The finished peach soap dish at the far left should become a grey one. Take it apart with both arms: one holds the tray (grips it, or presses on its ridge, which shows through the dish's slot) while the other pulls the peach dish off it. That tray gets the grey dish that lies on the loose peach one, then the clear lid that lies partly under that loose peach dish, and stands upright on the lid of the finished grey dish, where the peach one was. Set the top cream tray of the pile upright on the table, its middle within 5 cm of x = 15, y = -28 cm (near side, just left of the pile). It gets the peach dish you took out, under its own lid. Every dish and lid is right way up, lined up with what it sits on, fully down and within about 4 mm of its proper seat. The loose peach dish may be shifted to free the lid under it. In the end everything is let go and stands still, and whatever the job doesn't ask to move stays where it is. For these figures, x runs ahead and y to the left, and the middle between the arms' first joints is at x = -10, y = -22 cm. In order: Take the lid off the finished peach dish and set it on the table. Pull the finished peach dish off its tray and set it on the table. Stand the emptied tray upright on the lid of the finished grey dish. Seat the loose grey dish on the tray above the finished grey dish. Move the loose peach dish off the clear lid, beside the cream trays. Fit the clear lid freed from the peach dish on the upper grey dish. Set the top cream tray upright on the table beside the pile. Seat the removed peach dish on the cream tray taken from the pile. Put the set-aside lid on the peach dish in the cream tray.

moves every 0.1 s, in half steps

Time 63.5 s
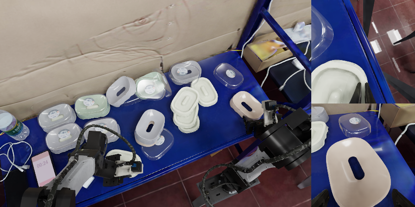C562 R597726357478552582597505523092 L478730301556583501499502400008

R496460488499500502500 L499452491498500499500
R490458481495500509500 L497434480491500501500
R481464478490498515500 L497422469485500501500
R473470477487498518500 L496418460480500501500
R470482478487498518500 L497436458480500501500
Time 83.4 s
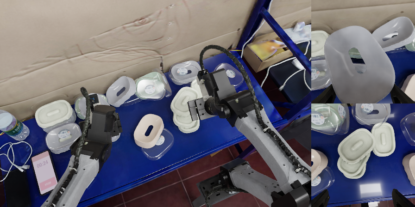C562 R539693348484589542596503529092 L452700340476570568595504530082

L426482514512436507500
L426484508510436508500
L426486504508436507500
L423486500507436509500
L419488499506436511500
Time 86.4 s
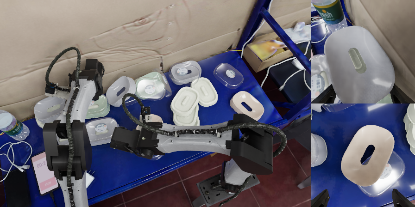C562 R489711325491591541600508503092 L416710357427568503504500600082

R500506506507504494500 L474494490496494516500
R506504507507504494500 L476492491496496516500
R510502508507504494500 L476492491496496516500
R512502509507504492500 L476492491494496515500
R512502509507502492500 L476492491494496515500
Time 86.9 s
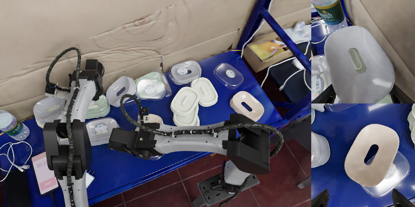C562 R487712325491591541600509502092 L415710357426567502504501600082

R514502509507502492500 L478490490495496513500
R512500507507502494500 L484488492496498509500
R511500504504502495500 L491488495497498507500
R510502502502502494500 L497492497
R508502501 L501494498
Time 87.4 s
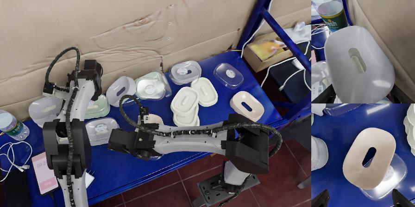C562 R488712326493590544600507502092 L413709356422563500502502600082

R506502500
L503504499
L504504500
L504504501
L504504501
L504504501
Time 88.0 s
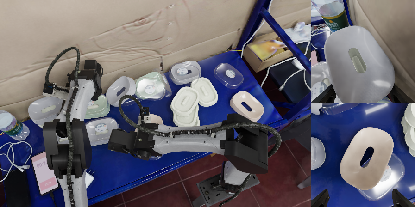C562 R489712326494590544600505501092 L412709355422563499502503600082

hold
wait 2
R499510502493500495500 L506502502
R499520504485502488500 L510502502503502499500
R500536506480502484500 L508504501
R505546504477500481500 L509506499
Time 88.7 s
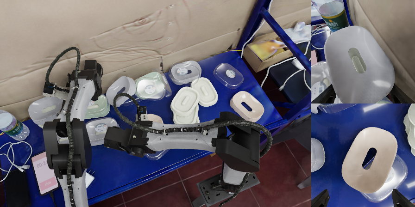C562 R487713327497591542600503500092 L412709355422563499501503600082

R511548500477498481500 L509506499
R508534495482498487500 L509506499
R505526493486498492500 L509506499
R506522496489498496500 L507506498
R507524498491498496500 L507506498501502498500
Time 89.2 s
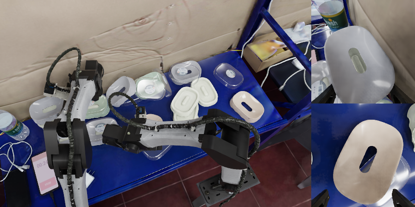C562 R488719328505593535600495499092 L413709356422563500502502600082

R506528500493498497500 L508506497
R506532502493498497500 L508506497
R506536500493498497500 L507504498
R509534499493498497500 L506498502
R510528495493498497500 L504494501
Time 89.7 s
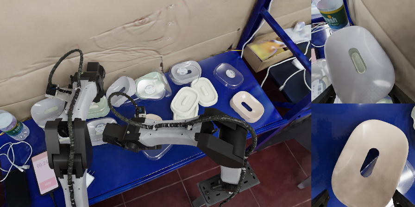C562 R488722329505594535600495499092 L414711355422563500502503600082

R510522495493498497500 L502494501
R510520495493498497500 L503494499
R511520494493498497500 L502492501
R511520494493498497500 L500492500
R510518495494498498500 L500492500
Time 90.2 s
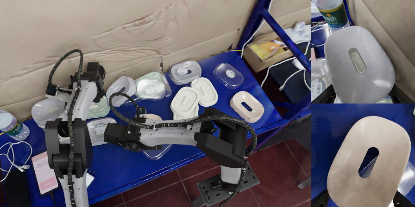C562 R489723329505594533600495500092 L414712355423563500502503600082

R505512498 L500492500
R501506498 L500492500
L500494500
hold
hold
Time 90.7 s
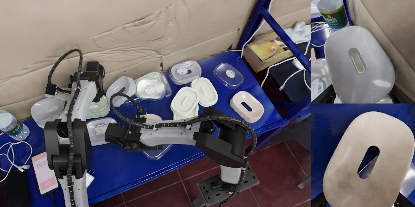C562 R489724328505595532600495501092 L414710355423563501502502600082

hold
L498506499
L498510499
L498516499
L498520499
L497520501
L497520503
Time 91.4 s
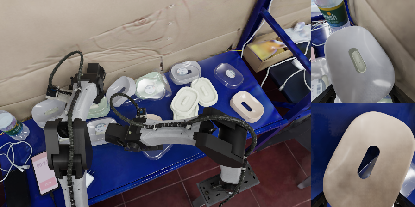C562 R489724328505595532600495501092 L414712355423563500502503600082

L499522504
L497522503
L497524501
L497520501
L497518501
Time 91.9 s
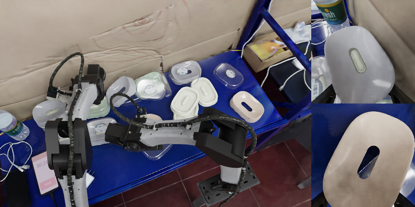C562 R489724328505595532600495501092 L414714355423563501502501600082

L497516501
L497516501
L497516501
L498516499
L498516499
L498516499
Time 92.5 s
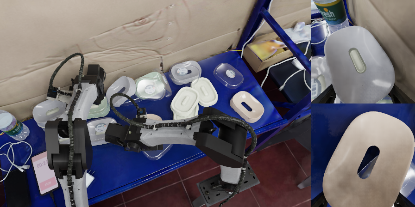C562 R489724328505595532600495501092 L414714355423563502502500600082

L498514499
L498514499
L498512499
L501510498
L500506500
hold
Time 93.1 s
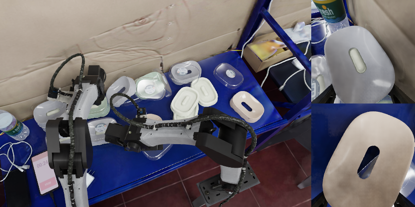C562 R489724328505595532600495501092 L414716355423563501503502600082

hold
hold
R502500501501500498494 L500500500499502502514
R502500501501500498494 L500500500499500502509
R502500501501500498489 L500500500500500500505
R502498501500500500489
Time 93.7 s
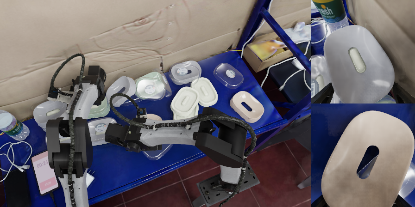C562 R489725328505595532600494501083 L414716355423563501503502600091

R499498502500500500489
R499498502500500500489
R500498500500500500494
R500498500500500500494
R500498500500500500494
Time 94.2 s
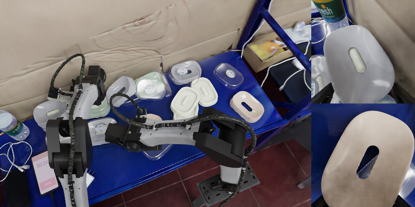C562 R489725328505595532600494501083 L414716355423563501503502600091

R500498500500500500504
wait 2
R497480501501500503500
R496462500502500505500
R504434495502500505500 L509488499
R509410493503498510500 L516480498
R512402492504498512500 L520476499
R533416504508492514500 L527452502506502500500
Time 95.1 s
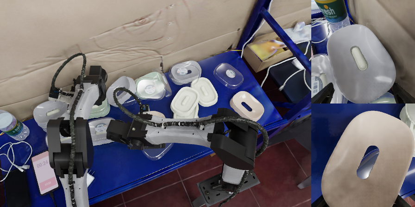C562 R492715327504595532600495501083 L416715355423563500503504600091

R554438516509484514500 L533432502511502500500
R570454525512478513500 L535416498513500501500
R577466529511474515500 L537404499519508501500
R566472530513468518500 L537400497523516500500
R563480526510464519500 L536406490526524499500
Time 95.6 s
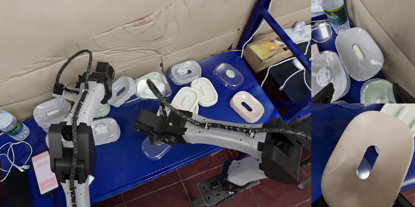C562 R508708330497593536600500510083 L422707354423563506507500600091

R530484518507468516500 L525432497522518500500
R525486512504464519500 L525446497516524502500
R530490511503458520500 L528456494512530502500
R544494508502458522500 L531460482507534503500
R548486510506454524500 L536452490510538502500
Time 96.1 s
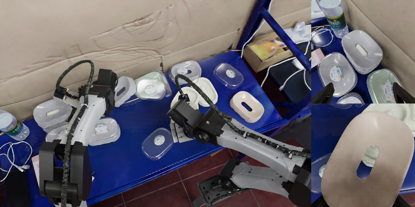C562 R526707333486592536597505525083 L427699348425562521525497597091

R541486509508448524500 L537454497511542498500
R531488510509450521500 L536468501510538497500
R531488510514448518500 L540480501506544496500
R533490508515446517500 L546486503506548496500
R521490506513454516500 L542486503506540496500
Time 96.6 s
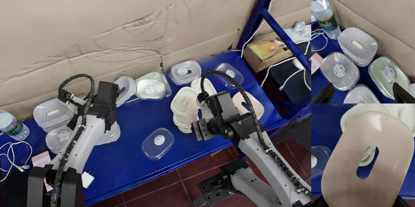C562 R542707335476590535592510538083 L432698343432563537547499588091

R523490507516454515500 L544480508508544497500
R525488507516450515500 L548480510510548495500
R521490508517458513500 L541484505508540495500
R524490511518458509500 L539480509510538495500
R526490516521454508500 L542478514510538495500
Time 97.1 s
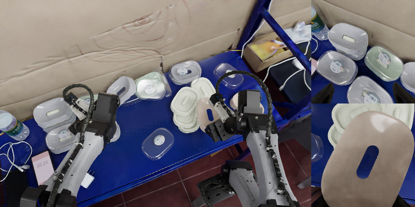C562 R552708335470589533586510551083 L437698341441564549564500577091

R548490525521460506500 L543484506508540495500
R532482527524464505500 L537482510510532495500
R526492532527464502500 L539480511510534495500
R529508535529466498500 L542480508510538495500
R544522536527472497500 L546482503510542495500
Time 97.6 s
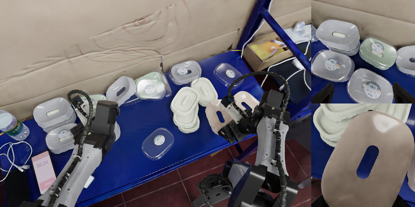C562 R566713335467590529579510561083 L442700338453567558578502562091

R531544531524478499500 L551478500511548494500
R515560523521482502500 L558478501511554494500
R498542521522486504500 L549478506511544494500
R499532525521490506500 L554478506511548494500
R502528529521492506500 L559478503511552494500
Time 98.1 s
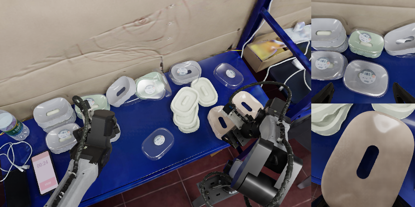C562 R570724335466590526575509566083 L447701335468568565590502543091

R499528525519494507500 L562482496511558494500
R495524524517494506500 L562480496513560494500
R494508526519496505500 L563482497513564494500
R493500523517496506500 L566482495513564494500
R493496519514498508500 L564482495515564495500
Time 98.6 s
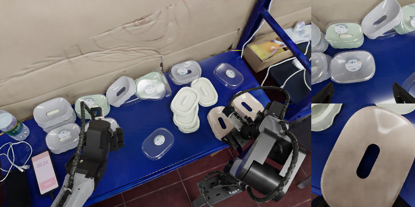C562 R571730336466590528574507567082 L457704330494571570600500508091

R492494516512498507500 L566482495515564495500
R491494514512498507500 L566482495516566493500
R491494514510498506500 L564482495517566494500
R491494512510498506500 L565484493517564494500
R492494510509498505500 L567482494520564493500
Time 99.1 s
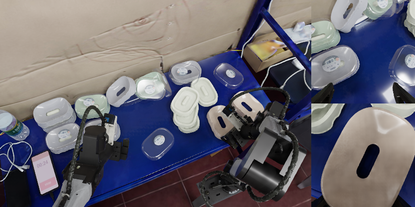C562 R571730337464588531573506568082 L466708326519573566596499473091

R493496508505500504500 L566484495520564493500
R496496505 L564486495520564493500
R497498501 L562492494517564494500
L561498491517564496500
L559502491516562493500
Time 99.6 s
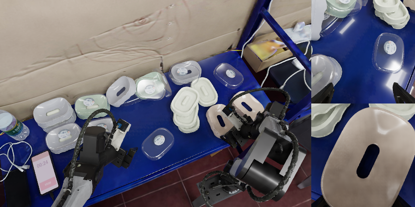C562 R570729338463587532573506568082 L475712323541572555582498442091

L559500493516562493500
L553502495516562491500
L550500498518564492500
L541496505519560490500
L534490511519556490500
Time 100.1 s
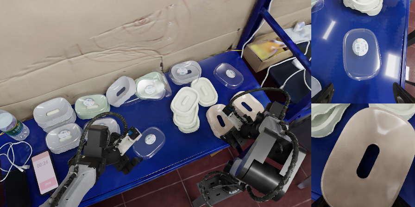C562 R570729338463587532573506568082 L482719320557574537558496419091

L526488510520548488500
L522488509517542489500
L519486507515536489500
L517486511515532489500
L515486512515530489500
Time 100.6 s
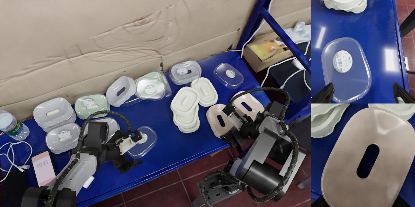C562 R570729338463587533573506568082 L483723321563573527542498409091

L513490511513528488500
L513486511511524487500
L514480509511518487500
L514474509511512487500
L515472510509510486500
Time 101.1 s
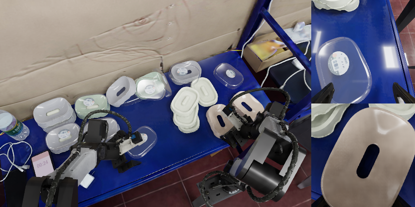C562 R570729338463587532573506568082 L483725320565572521532499405091

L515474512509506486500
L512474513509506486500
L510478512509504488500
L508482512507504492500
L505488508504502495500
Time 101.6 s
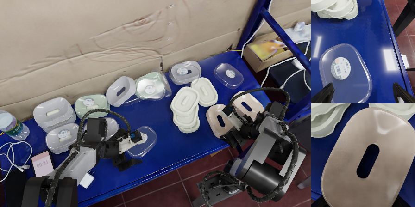C562 R570729338463587532573506568082 L485722322569569522530500405091

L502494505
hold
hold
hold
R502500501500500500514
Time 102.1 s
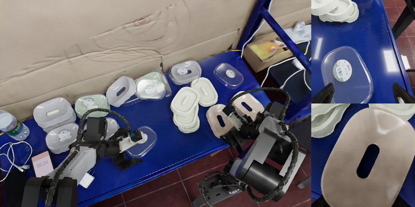C562 R570729338463587532573506568084 L485721322570567522529501404091

R502500501500500500511
R502500501500498500508
hold
hold
hold
R503482499 L491478496502500501500
